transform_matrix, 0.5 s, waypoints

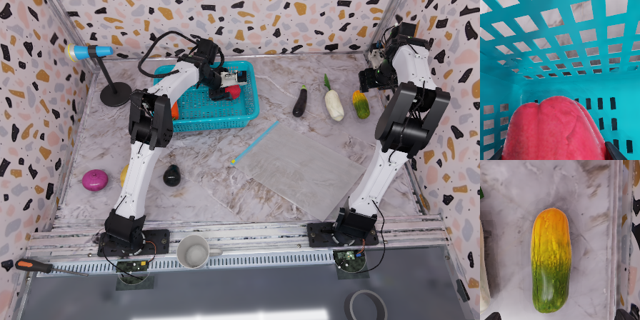R 449 -467 128, 32 -12 -94, 1 -99 13, 69. L 539 13 37, 28 -52 -81, -95 -1 -32, 62. Camera -187 8 842, 47 -2 -88, -4 -100 0
right matrix: 0.948 0.013 0.319 0.449 0.055 -0.991 -0.122 -0.467 0.315 0.133 -0.940 0.128; gripper: 0.069
left matrix: -0.157 -0.947 0.281 0.539 -0.856 -0.012 -0.517 0.013 0.493 -0.322 -0.808 0.037; gripper: 0.062

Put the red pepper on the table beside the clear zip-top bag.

right matrix: 0.949 0.022 0.315 0.449 0.062 -0.991 -0.119 -0.467 0.310 0.133 -0.942 0.128; gripper: 0.070
left matrix: -0.159 -0.949 0.272 0.531 -0.859 -0.003 -0.513 0.015 0.488 -0.315 -0.814 0.085; gripper: 0.051
